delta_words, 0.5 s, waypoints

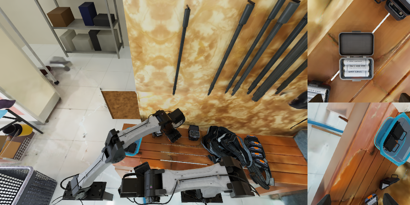R -53 696 140, -21 87 45, -37 -50 79, 63. L 109 751 369, 27 95 16, 59 -3 -81, 86. Camera 846, 0 77 64, 100 0 0

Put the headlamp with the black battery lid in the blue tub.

R near 1 tipaway 0 close 1 L left 5 down 19 away 2 cw 1 tipleft 3 open 1
